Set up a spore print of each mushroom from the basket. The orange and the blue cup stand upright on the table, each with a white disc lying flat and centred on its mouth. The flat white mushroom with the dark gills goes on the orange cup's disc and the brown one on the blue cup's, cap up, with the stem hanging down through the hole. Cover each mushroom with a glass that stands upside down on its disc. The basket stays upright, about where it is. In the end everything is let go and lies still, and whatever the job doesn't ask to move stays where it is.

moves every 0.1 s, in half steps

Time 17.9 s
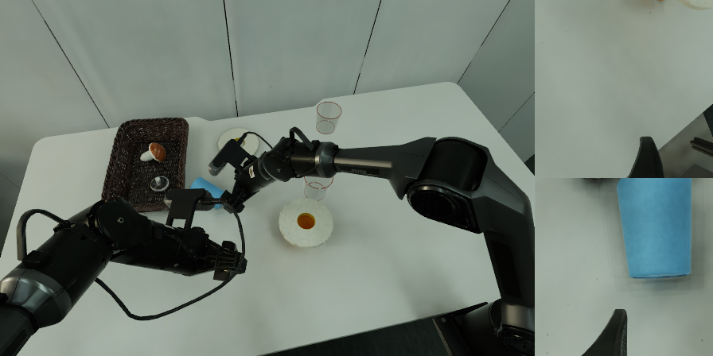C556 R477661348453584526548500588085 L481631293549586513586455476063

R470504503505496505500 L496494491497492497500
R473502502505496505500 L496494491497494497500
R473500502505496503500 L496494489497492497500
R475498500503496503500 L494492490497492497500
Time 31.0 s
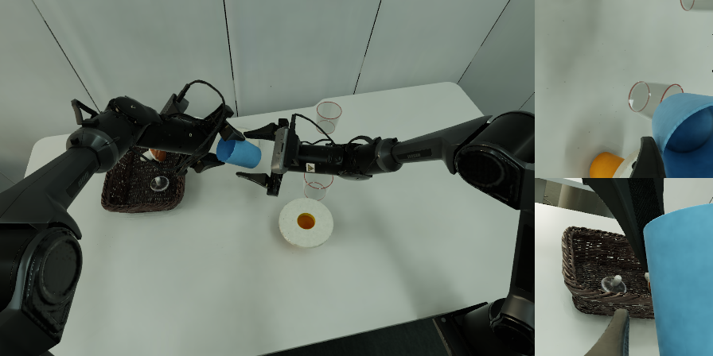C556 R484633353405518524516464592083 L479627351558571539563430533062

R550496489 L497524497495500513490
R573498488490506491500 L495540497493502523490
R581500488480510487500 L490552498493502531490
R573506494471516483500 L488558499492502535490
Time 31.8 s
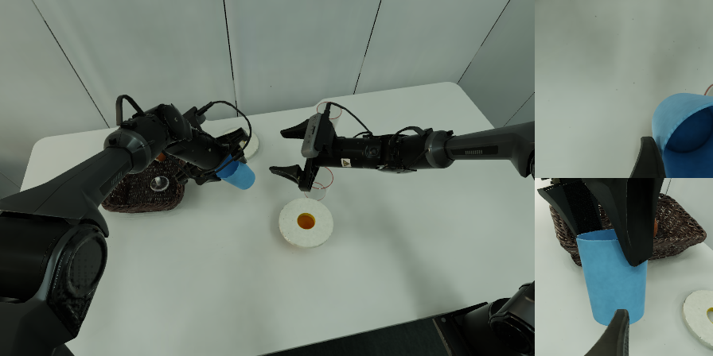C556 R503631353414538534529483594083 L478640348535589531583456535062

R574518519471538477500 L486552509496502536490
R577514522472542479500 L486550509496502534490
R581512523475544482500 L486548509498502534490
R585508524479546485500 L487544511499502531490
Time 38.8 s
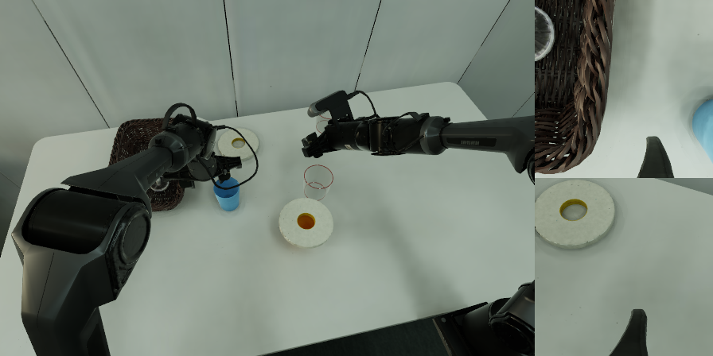C556 R525645377463569562584497554065 L460657351492597523597502524051

R447548541499506498500 L436494510502514500484
R447546543500506498500 L437492514504514501494
R445546541500506498500 L439492516504514501500
R441544540502506500500 L439492516504514501500
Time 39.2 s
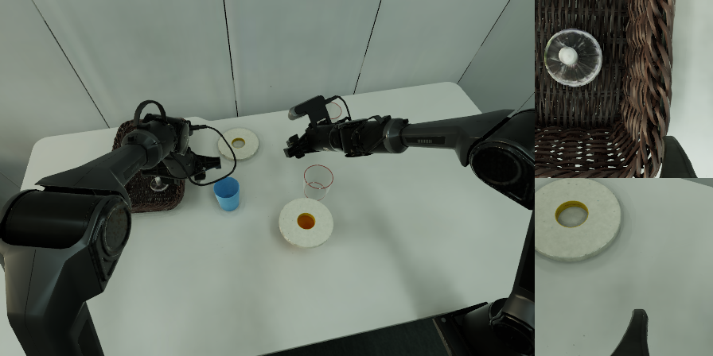C556 R517654383465570562586497552065 L449657352493597523599503517040

R441544540504506501500 L438492518504514501500
R438540539506508501500 L439492523504514501500
R438538539506508501500 L439492523504514501500
R434534538507508504500 L448496519504512501500
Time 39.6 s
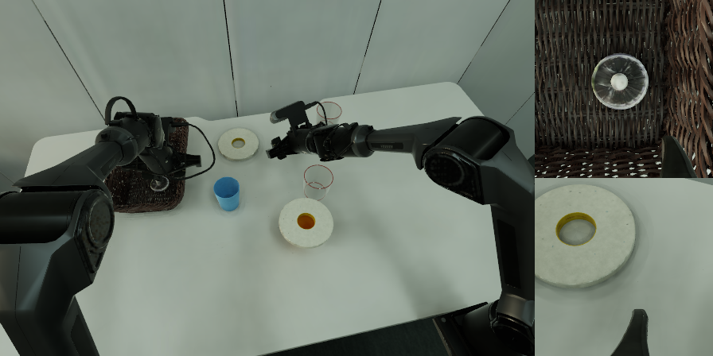C556 R507663389467569564587496549065 L439657355495597524599503510040

R432530537509508506500 L456496514502510500500
R435524534510508509500 L462498512502508500500
R438518529511508507500 L469496511502508500500
R456506521509506504500 L482498508
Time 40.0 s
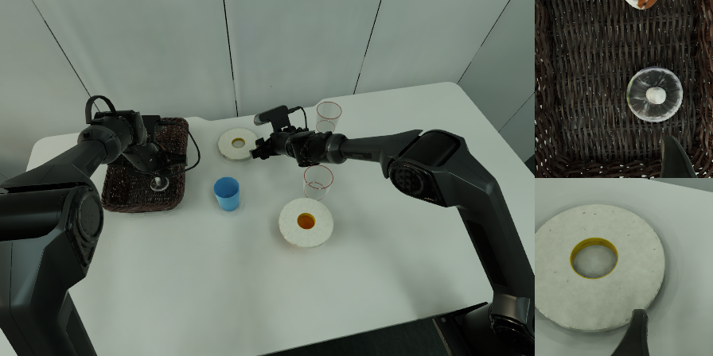C556 R498668394468566568589497545065 L432657356495597525600504505040

R463500516509504504500 L484498507
R467498517507504506500 L482498506500504500500
R474496514507504506500 L486498505
R474494513507504506500 L489496504
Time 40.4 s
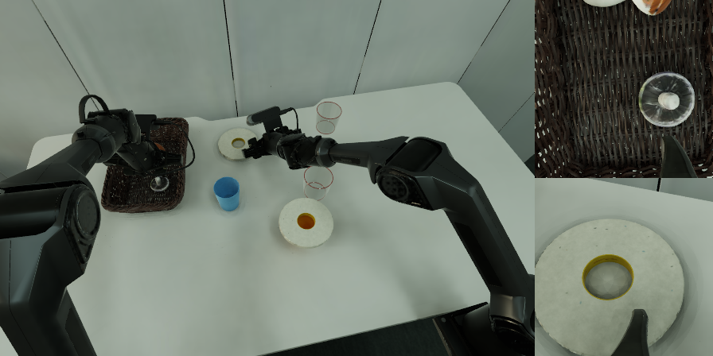C556 R493670396467563570590498544065 L429657357496597525600504503040

R475494511507504506500 L491496504
R477492509505504503500 L495496505500502500500
R480492508505502503500 L495498505
R480492506505502503500 L493498504
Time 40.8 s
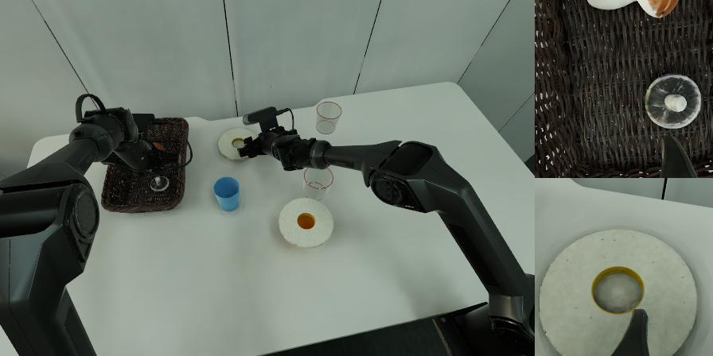C556 R490670397467561572591499542065 L428657358496597525600504502040

R482492506505502503500 L491498504500502498500
R482490508505502503500 L489498504
R480490508507502504500 L491498504500502500500
R480490508507502504500 L491498504
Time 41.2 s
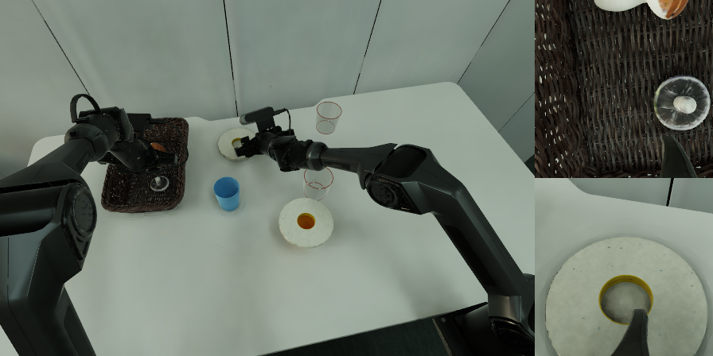C556 R488670398467559573591500541065 L426657358496597525600504501040

R485490505505502503500 L495498503
R489490502 L498496501
R493488503
R493490503
R493490503
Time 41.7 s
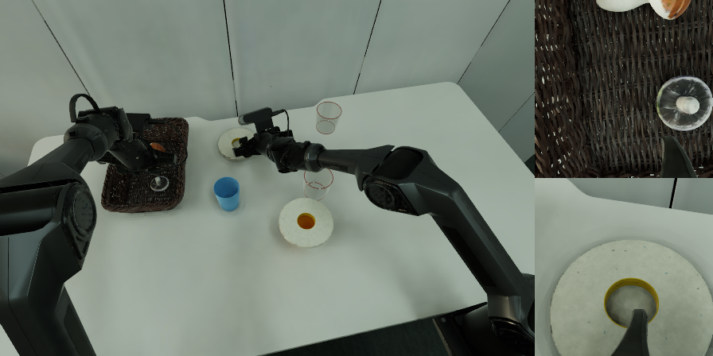C556 R487670398467559574591500541065 L426657358496597525600504501040

R493488503
R495490503
R498494501
hold
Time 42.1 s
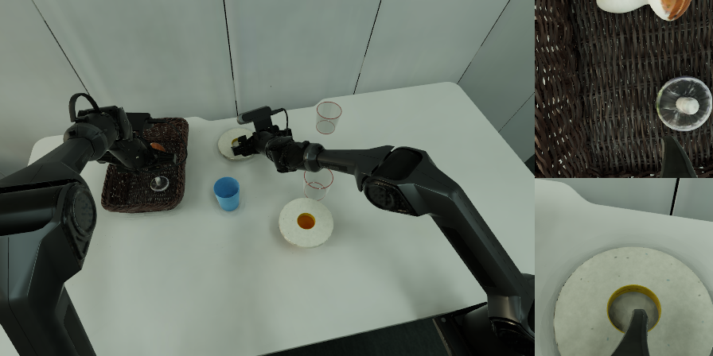C556 R487669398467558575591500541065 L426656358496597525600504501040

hold
hold
hold
R499516512 L503522505495502497500
R496528524 L504544509487502495500
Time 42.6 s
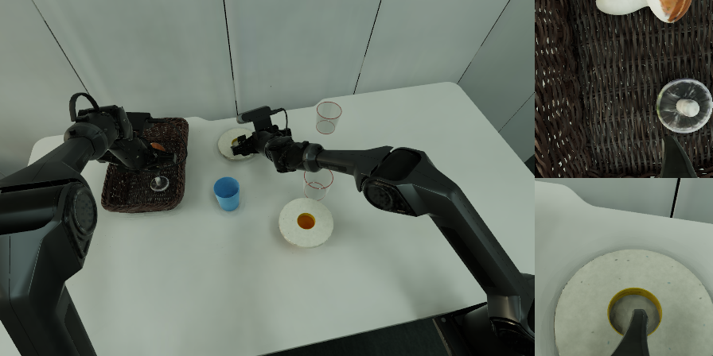C556 R486669399466557575591500541065 L426657359497597524600503500040

R499528522 L505542505487500495500
R501530523 L506544501489500495500
R501528523 L503540503493500496500
R501520521 L503528507
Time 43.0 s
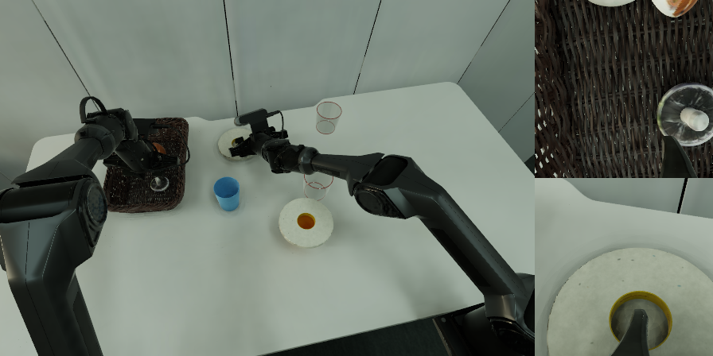C556 R484674402467557575591499541065 L426664360499598518600501500040

R502520517 L504528507
R502518517 L504524507
R503516515 L505522505
R503514515 L503520507
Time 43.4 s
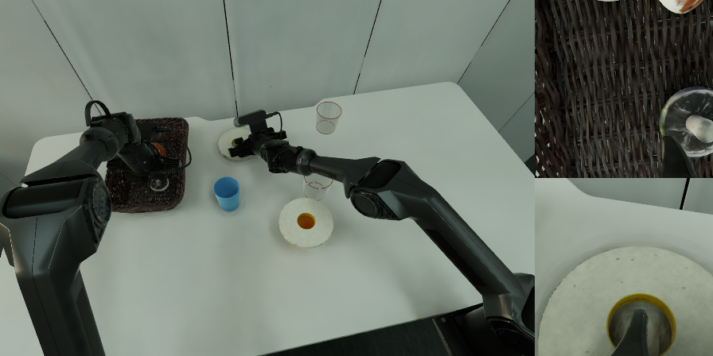C556 R484676403466557575591499541065 L426668360499599517600501500040

R503512513 L502518509
R503512513 L502516511
R505512514 L502516511
R507514514 L502516511
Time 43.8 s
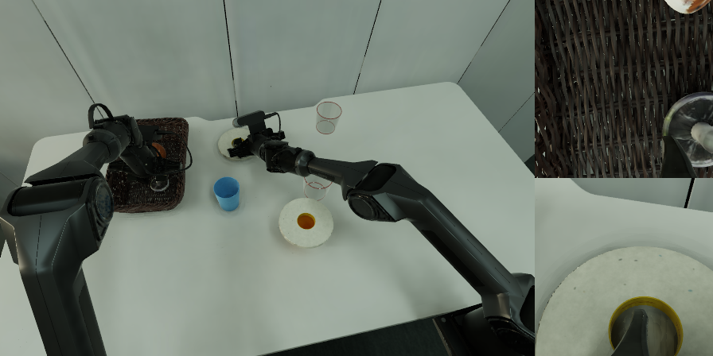C556 R483678404466557575591500542065 L426670360499599516600501500040

R507514516 L502516511
R507510512 L502510511
R510510509 L502506509
R511508507 L503502507
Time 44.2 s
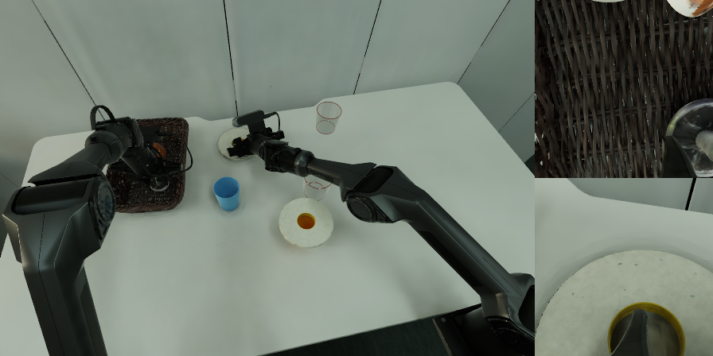C556 R482678405466557575591500542065 L426672361499599516600501500040

R511508507 L503502507
R511508507 L503502507
R511508507 L503502507
R509508506 L503502505
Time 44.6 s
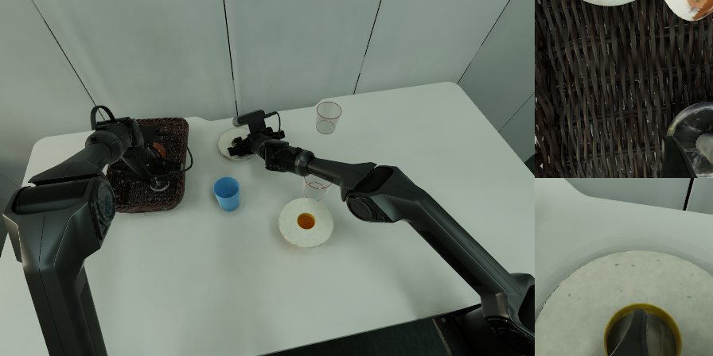C556 R483678406466557575591500541065 L426672361499599517600501500040

R507508504
R504506501
R502506499
R502506499
R500506498
R502506499
R502506499
R502506499
R502504499
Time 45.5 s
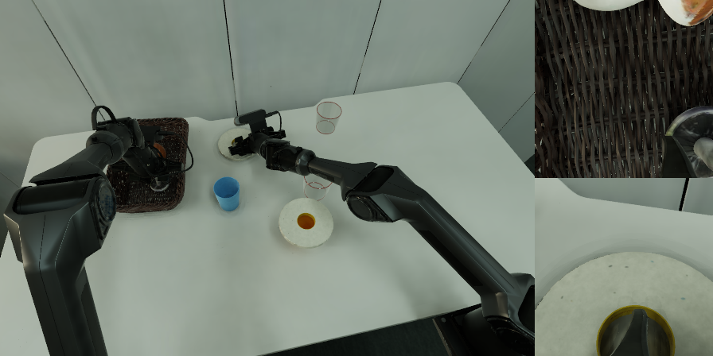C556 R483679406466557575591500541065 L426672362499598518600501500040

R502504499
R502504499
R502504499
R502504499
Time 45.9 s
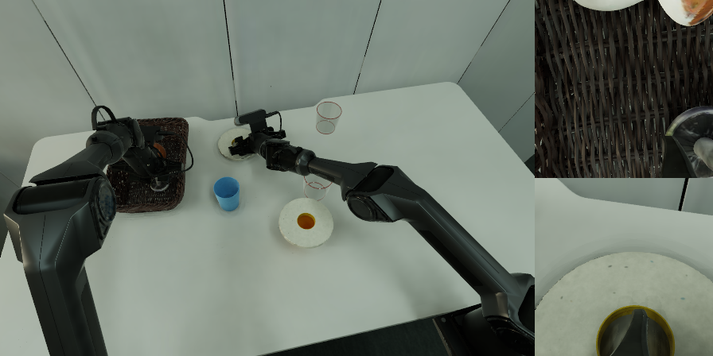C556 R483679406466557575591500541065 L426672362499598518600501500040

R500504498
hold
R500504500500500500466
R500504500500500500466
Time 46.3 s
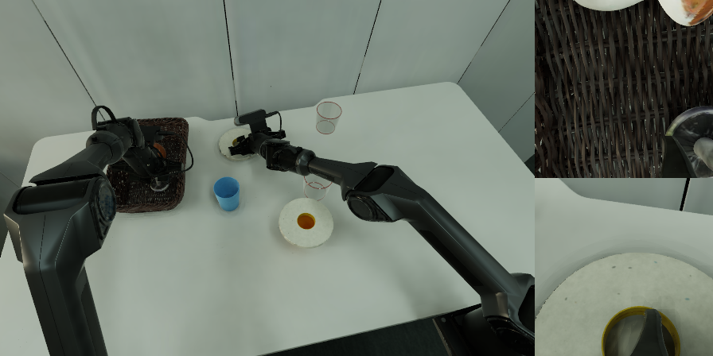C556 R483678406466557575591501541047 L426672362499598518600501500040

R500504500500500500479
R499506498500500498489
R499504498500500498489
R499504498500500500489
R502488490
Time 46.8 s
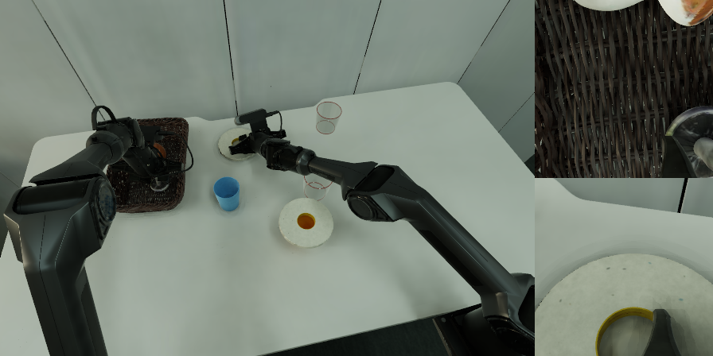C556 R484678406466557575591501540043 L426672362499598518600501500040

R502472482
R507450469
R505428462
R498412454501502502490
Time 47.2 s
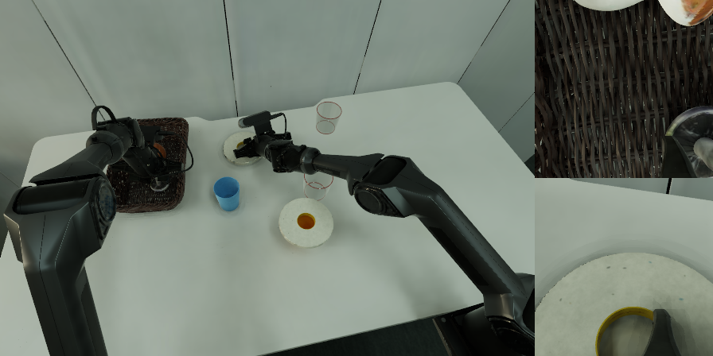C556 R488677401469560574592498540043 L426672362499598518600501500040

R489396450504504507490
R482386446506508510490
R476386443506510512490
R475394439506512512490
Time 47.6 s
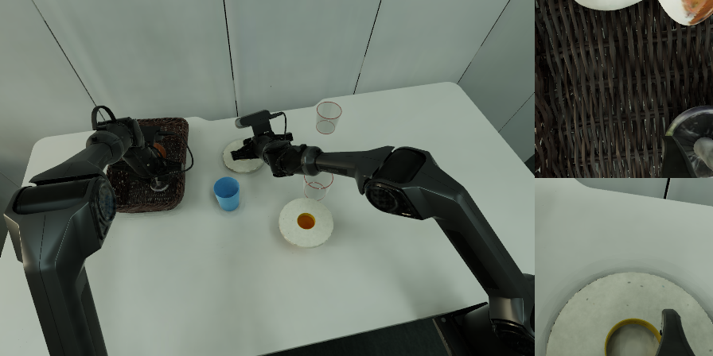C556 R488667392473561575593496537033 L426672362499598518600501500040

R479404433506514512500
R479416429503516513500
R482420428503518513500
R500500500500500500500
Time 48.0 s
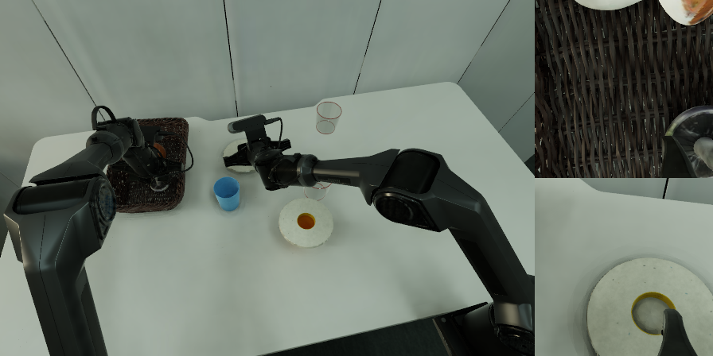C556 R486660381477560577595495532032 L426672362499598518600501500040

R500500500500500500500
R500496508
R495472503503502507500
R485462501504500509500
